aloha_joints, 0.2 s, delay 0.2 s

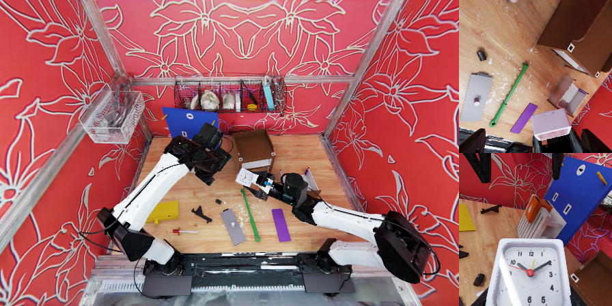R joints 41 70 29 33 -18 -28, 260 -15 224, 52 84 -14, 80 -43 42, 58. L joints -36 84 97 -74 2 -83, 266 101 292, 38 -31 -87, 63 -61 49, 84. Camera -153 63 862, 66 0 -75, -1 -100 -1
[-0.635, 1.466, 1.690, -1.285, 0.030, -1.447, 0.90, 0.715, 1.222, 0.503, 0.580, -0.314, -0.489, 0.62]

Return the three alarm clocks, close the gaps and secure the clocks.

[-0.758, 1.552, 1.741, -1.258, 0.006, -1.759, 0.90, 0.713, 1.210, 0.488, 0.581, -0.339, -0.513, 0.55]
